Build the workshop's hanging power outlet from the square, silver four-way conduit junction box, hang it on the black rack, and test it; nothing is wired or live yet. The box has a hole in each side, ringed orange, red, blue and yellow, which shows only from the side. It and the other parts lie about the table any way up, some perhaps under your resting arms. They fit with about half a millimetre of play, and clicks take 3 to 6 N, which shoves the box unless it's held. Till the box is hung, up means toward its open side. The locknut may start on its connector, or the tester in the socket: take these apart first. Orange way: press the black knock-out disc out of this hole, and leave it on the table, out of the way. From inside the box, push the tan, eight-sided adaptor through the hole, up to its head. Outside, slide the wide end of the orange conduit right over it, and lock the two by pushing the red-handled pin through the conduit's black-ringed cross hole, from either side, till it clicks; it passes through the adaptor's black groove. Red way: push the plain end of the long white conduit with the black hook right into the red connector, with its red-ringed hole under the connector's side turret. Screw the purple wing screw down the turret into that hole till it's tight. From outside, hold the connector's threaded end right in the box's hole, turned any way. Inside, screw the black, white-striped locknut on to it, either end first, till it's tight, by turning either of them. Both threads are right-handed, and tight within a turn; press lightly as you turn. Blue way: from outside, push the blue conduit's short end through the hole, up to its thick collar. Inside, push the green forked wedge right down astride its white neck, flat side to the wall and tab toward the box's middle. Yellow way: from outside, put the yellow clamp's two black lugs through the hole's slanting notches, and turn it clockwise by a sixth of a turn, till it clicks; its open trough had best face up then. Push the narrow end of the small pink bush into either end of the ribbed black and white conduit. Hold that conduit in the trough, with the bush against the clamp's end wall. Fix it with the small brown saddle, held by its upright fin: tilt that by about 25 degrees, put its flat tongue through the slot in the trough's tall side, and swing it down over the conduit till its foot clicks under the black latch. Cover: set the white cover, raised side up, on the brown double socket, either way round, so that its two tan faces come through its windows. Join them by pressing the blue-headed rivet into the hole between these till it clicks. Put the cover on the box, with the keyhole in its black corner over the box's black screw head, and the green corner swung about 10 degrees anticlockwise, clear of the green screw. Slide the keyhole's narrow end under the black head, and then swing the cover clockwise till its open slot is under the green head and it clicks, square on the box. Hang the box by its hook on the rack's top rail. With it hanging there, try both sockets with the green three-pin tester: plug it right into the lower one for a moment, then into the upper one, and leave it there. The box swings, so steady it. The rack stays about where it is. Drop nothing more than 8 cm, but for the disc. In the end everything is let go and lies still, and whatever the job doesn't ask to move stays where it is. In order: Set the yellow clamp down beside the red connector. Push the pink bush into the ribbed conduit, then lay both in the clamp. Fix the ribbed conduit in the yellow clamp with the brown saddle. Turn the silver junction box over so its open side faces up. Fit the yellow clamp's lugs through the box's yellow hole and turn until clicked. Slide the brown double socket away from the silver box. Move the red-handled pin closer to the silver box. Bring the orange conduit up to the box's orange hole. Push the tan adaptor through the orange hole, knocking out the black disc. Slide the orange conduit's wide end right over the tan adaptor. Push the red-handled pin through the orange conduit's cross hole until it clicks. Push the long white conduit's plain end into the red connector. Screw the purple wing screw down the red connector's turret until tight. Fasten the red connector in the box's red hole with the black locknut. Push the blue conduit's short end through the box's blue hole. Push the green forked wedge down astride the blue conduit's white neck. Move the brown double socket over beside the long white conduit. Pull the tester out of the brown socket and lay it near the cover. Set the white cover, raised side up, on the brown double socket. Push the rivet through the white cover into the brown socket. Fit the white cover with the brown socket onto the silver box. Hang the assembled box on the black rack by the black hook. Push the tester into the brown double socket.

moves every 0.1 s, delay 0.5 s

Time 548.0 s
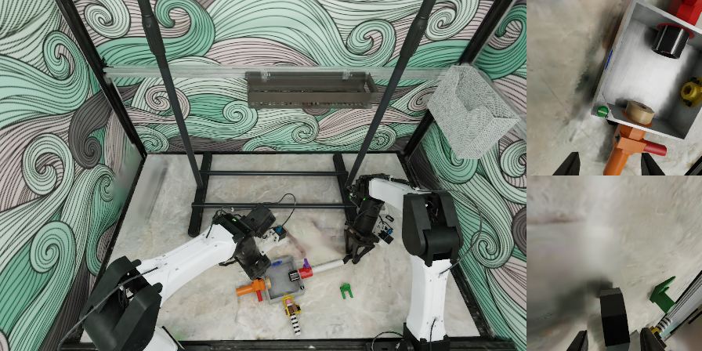C551 R574705330476579443519446418035 L499690317522597504561489422044

R502493500 L457501488492483506500
R504489505 L456501487492482506500
R504489507 L462502487493485506500
R505487511 L458503487492484506500
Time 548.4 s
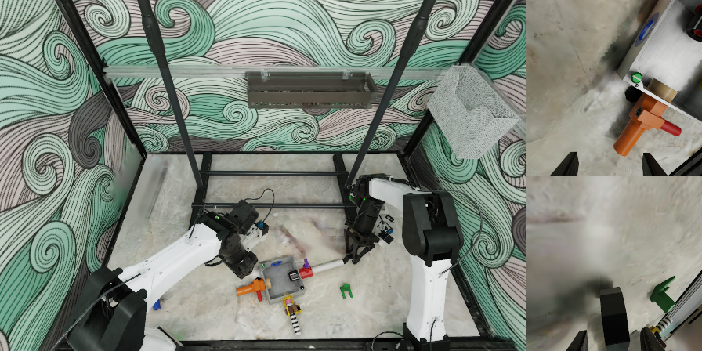C551 R574704330476579443519447418035 L488689317519598503574487434047

R506486510 L456503486492483506500
R507489509 L462503486492485505500
R506495505 L460504485492484505500
R505501500497500499500 L459504485491483505500
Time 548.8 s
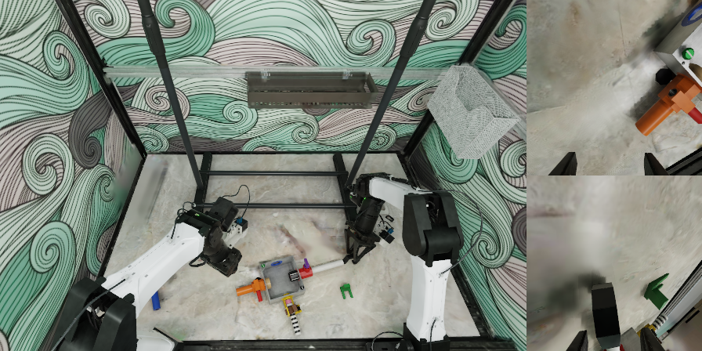C551 R574703329477578442520445419035 L478689317517599502584486447048

R504504500497500499500 L464505485492486505500
R503505501 L462505485492485505500
R503505501 L460506484491484505500
R503505502 L466506484491486505500
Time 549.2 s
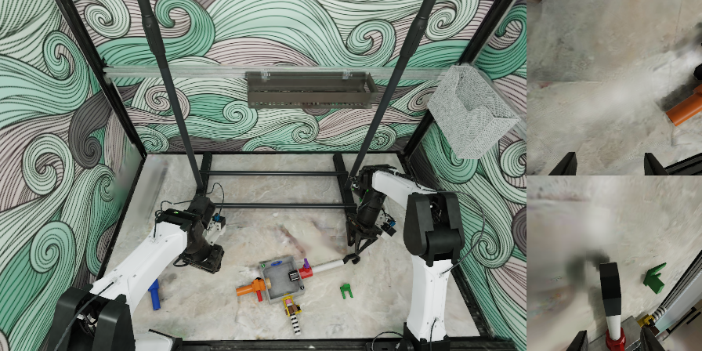C551 R575697333476579444521448417035 L465689317514599500593487466048

R503505502 L464508483490486505500
R503505501 L463510483489485505500
R502505498 L467510483490487504500
R501502498 L465510484490486504500
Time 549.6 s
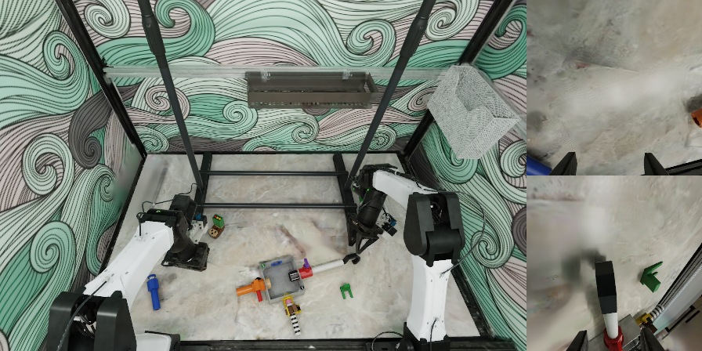C551 R575697333476579443521447418035 L454690317512599499598488483048

L465510485490485503500
L469510486490487503500
L471509488491488503500
L475506492494490503500
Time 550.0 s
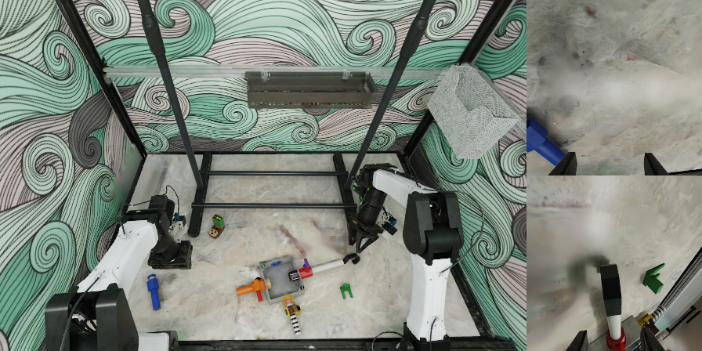C551 R576698334476579443520447418035 L442691317509600497600491502048

L476504495495491503500
L477504495495491503500
L483503495495494502500
L486503495496495502500
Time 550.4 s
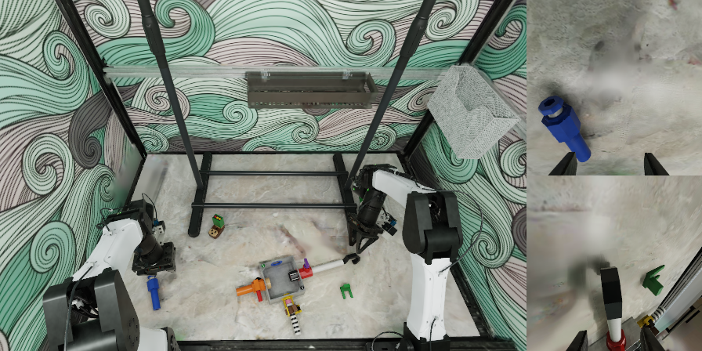C551 R576698334476578443520446418035 L432694314508599492598494518048

L489502495496495502500
L489503495496495502500
L489503495496495502500
L489503494496495502500
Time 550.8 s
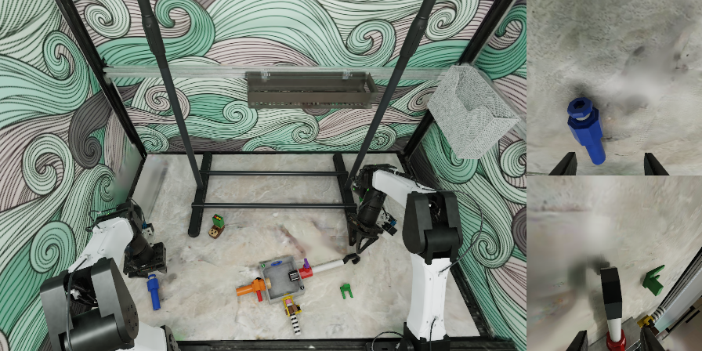C551 R576698334476578443520446418035 L425696314508599490596496528048

L489503494496495502500
L492501495496496501500
L495500495496497501500
L497499495497498501500
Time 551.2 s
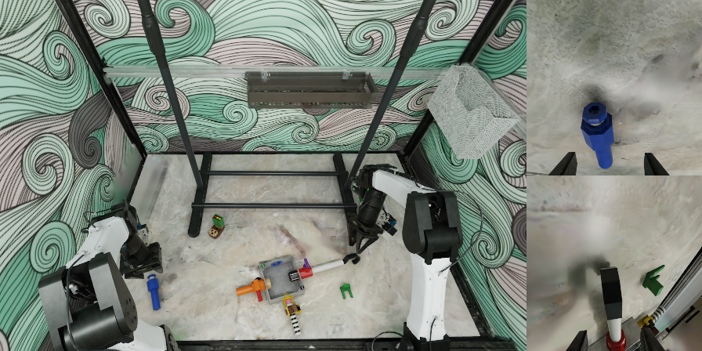C551 R576698334476578443520446418035 L421698314507599489594497533048

L498499494497498501500
L499500493496498501500
L499500493496498501500
L499499493497499500500
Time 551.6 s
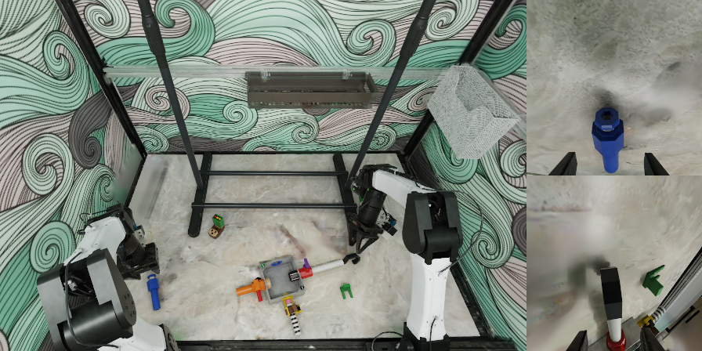C551 R576698334476578443520446418035 L419699314507599488593498536048

L500499494497499500500
L501500495
L501500496
L501500498
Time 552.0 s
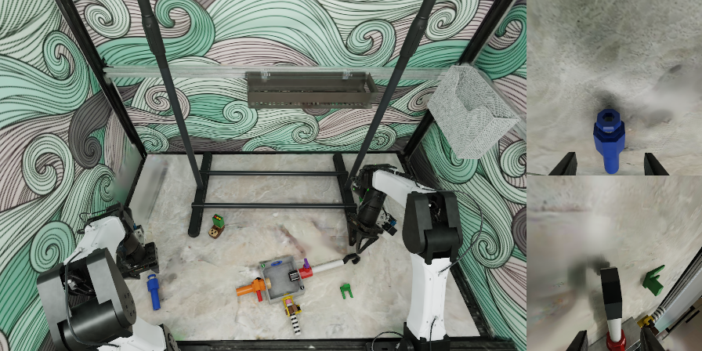C551 R576698334476578443520446418035 L419699314506599488593499537048

hold
hold
hold
hold
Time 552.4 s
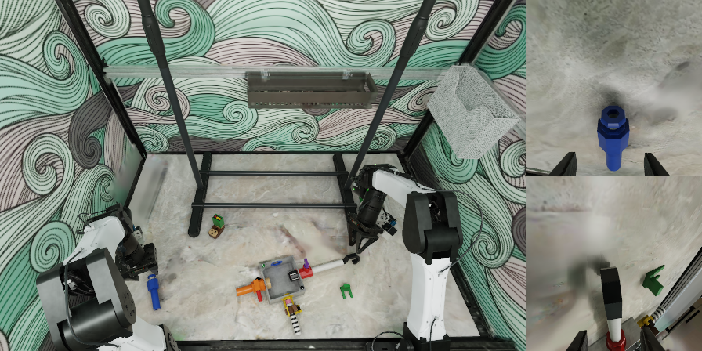C551 R576698334476578443520446418035 L418698313506599486592500538048

L502509499500501499500
L503516498499501499500
L503517497
L504519496
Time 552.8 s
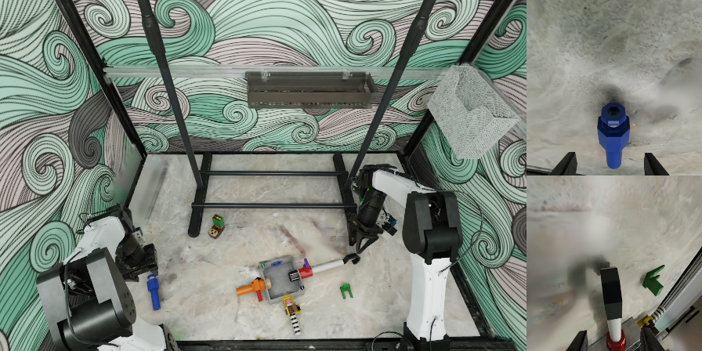C551 R576698334476578443520446418035 L418698312506599485592500538048

L503518497
L503517498
L503516498
L503515499
L502514499
L503514498
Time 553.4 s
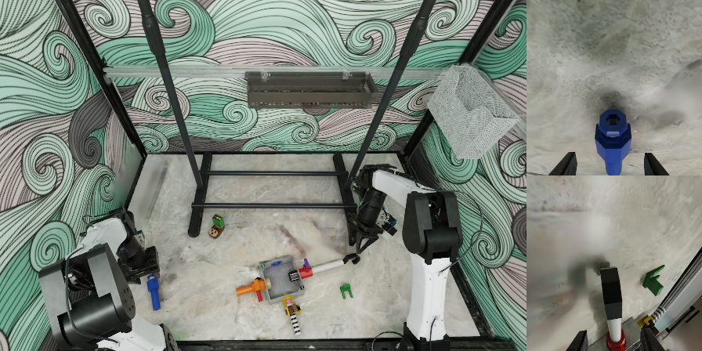C551 R576698334476578443520446418035 L419702311507598483592500538048

L503514498
L503511498
L503508499
L502506499
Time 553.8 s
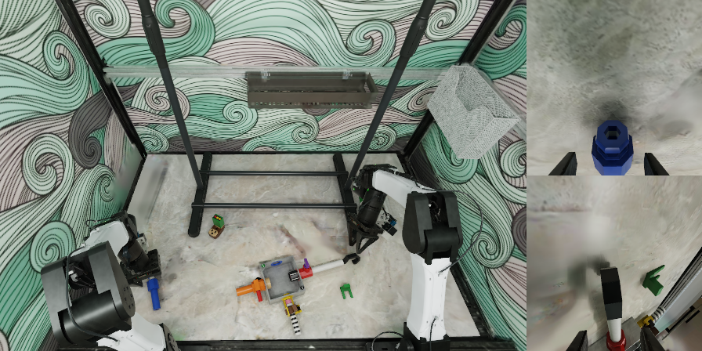C551 R576698334476578443520446418035 L419706311507598484592500538048

L503506499
L503505498
L503505498
L503504498499501499460
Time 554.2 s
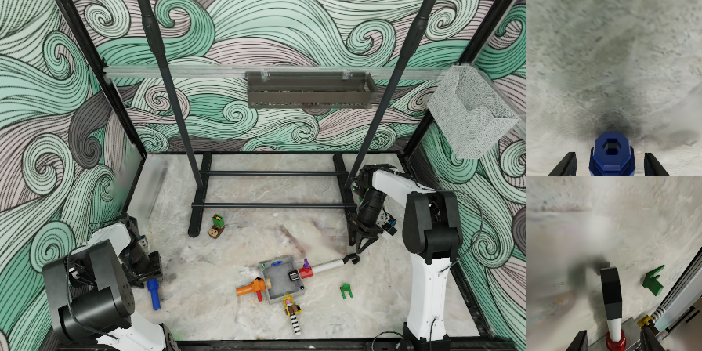C551 R576698334476578443520446418035 L419708310507598484592500538048

L502503500500501499460
L501501501500501500471
L501501500500500500471
L501501500500500500471
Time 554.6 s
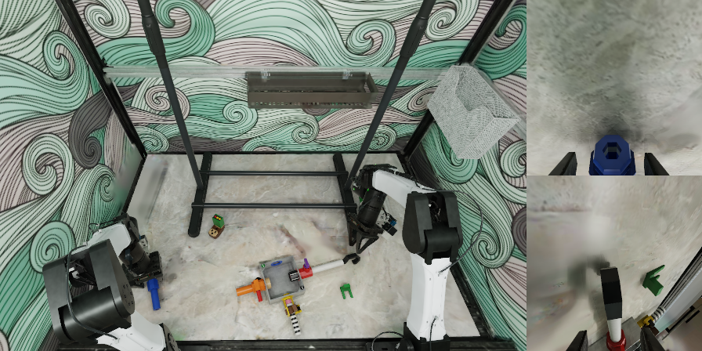C551 R576698334476578443520446418035 L419709310507599484592500538048

hold
hold
hold
hold
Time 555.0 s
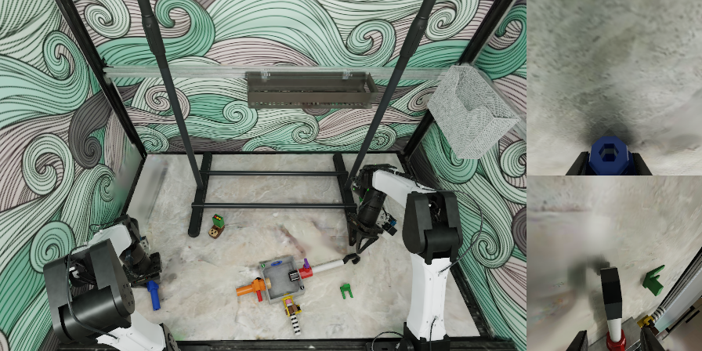C551 R576698334476578443520446418035 L420709310507598484592500538030

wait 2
L501489500
L501476500
L503472498500504500490
L503468498500508500490
L506476495500515501490
L509483492499520500490
L510488489498524501490
L510492486497526501490
L511493484497527501490
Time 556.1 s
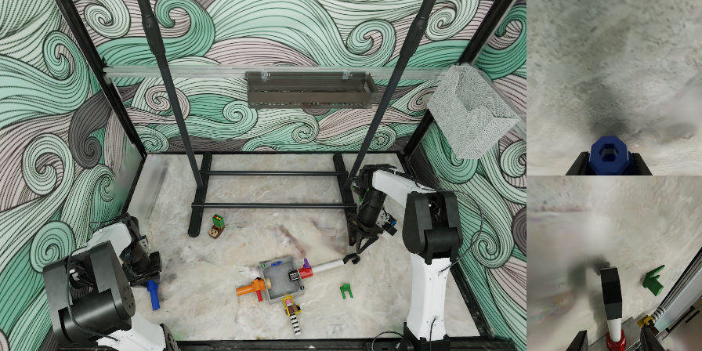C551 R576698334476578443520446418035 L420706310507598483593500537030

L510493485497528501490
L509493486498528501490
L509493487498529501490
L509493487498529502490
